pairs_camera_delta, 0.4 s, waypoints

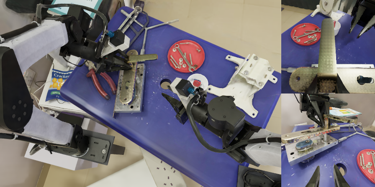R 82 -4 589, -70 -49 53, 65 -75 17, 22. L -39 -93 621, 88 26 39, -8 91 -41, 22. Camera 663, -10 -31 -95

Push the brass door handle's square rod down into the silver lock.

R: position x=+0 y=+0 z=+0 rotation rx=+0.0 ry=+0.1 rz=+0.0 grip=-1 | L: position x=+5 y=+5 z=+11 rotation rx=+0.1 ry=-0.4 rz=-0.2 grip=-22
